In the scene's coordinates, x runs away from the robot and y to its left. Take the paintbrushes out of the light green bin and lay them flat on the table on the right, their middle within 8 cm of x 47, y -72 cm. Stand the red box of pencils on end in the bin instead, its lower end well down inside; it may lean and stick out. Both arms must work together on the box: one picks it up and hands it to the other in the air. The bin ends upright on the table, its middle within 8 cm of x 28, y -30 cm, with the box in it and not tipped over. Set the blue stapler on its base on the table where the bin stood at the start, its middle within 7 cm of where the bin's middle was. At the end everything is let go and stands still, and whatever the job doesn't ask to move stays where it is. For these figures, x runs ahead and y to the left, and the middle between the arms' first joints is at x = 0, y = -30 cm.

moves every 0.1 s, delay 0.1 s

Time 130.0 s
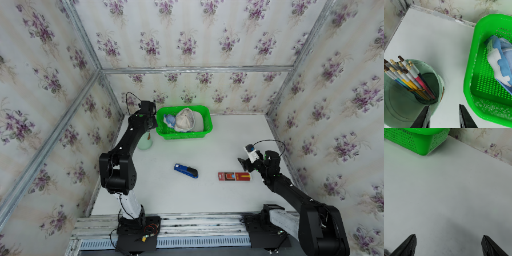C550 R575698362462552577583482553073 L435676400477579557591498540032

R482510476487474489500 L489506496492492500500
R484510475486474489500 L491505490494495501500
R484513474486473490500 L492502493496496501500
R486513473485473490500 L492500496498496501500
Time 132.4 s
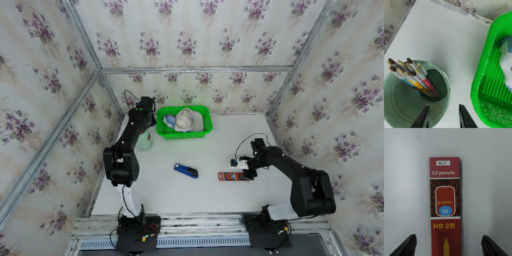C550 R567710341458591502501498600073 L432677400473583549588501548032

R499499494497499500500
R499500496
hold
hold
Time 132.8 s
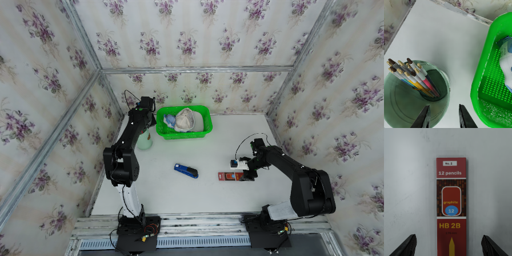C550 R567710339459591499500501600073 L432677400473583549588501548032

hold
hold
R496510503 L497510506
R493521504500499500500 L494519512
R492531505 L493529514
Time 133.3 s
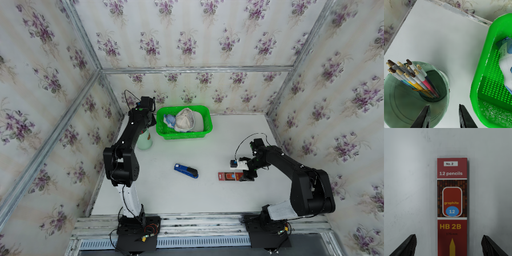C550 R566711339459591498499501600073 L432677401473582549588500548032

R494537504 L493536513
R497532503 L495536509
R499524505503502501500 L497531509
R500514505503502501500 L499519507
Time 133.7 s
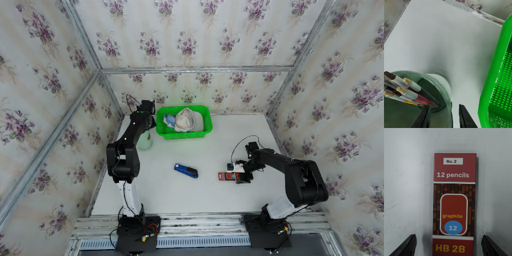C550 R564720339459591495497504600073 L429688404472583548587501549032

R500508504 L500510506
R500505501 L501504503
R500504499 L501505500
R501504498500501500494 L501506499498502500494
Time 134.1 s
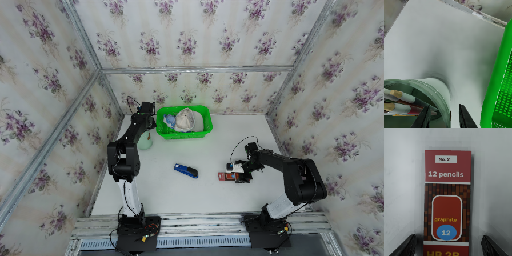C550 R564722341459591498497501600073 L428690406472582550587500549032

R501504497499501500494 L501506498498502500494
R501504497499501500488 L501506498498501500488
R501504497499501500488 L501505498498501500488
R501504497499500499488 L501505498498501499488
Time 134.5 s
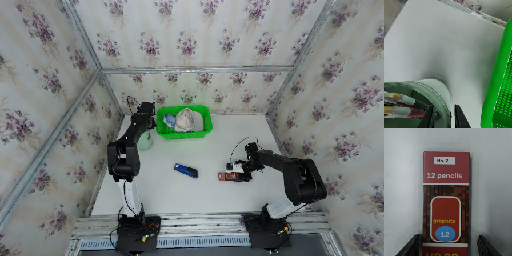C550 R564722341457590499498500600060 L428690406472582550587501548019

R502504497499500498488 L502505498498501499491
R503504497499500498488 L502505498498500499492
R503504497499500498488 L502505497498500499493
R504504497499500497488 L502505497498500500495
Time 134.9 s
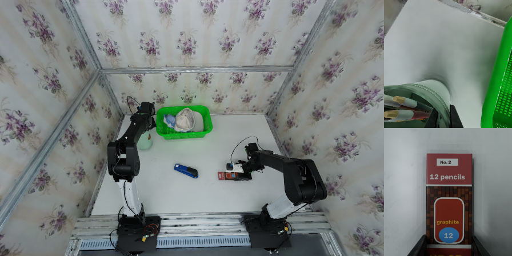C550 R563722341456590499499501600044 L428690406472582550588501548012

R504504498499500497488 L501504497498500500495
R504504498499500497488 L501504497498500500504
R504504498499500497494 L501504497
R504504498499500497494 L501504497
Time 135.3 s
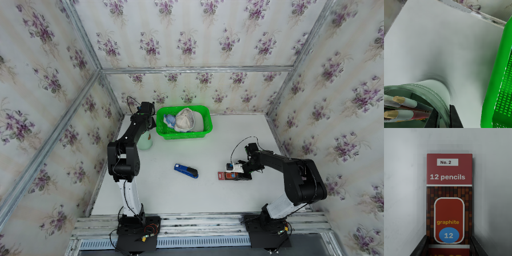C550 R563722341456590499499501600042 L428690406472582550588500548012

R506495498499500497494 L502499496
R508486498499500497504 L502493495
R510471497499499497500 L502486494
R512457498 L502477493
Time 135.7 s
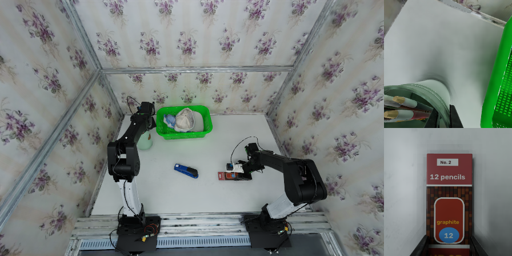C550 R564722340457590498499502600042 L428690406472582550588501548012

R510453502 L502473494
R508456503 L501470497
R505470498 L501470502505499501500
R503481496 L500470506507499501500
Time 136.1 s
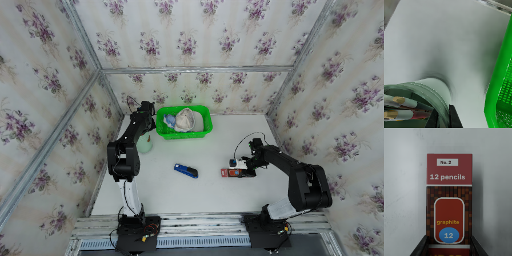C550 R567712341458591498500502600042 L429690402474587543588504547011

R501485498 L500470509509499501500
R501486502 L500470510509499501500
R501486504504499500500 L500470511510499501500
R501485505504499500500 L500470511510499501500
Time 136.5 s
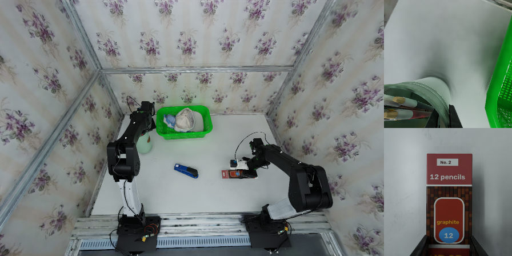C550 R567711339459591495499505600042 L429690401474587541588504547010

R500487505504499500500 L499471511510499501500
R500491504 L499474509509499501500
R500497501 L498479506507499502500
L498483504506499502500
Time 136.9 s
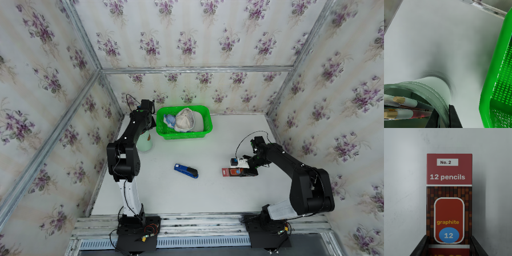C550 R567707340459591498498501600042 L430687403474586545588502548010

L497486503504499502500
L497489502503499501500
L498495501
hold
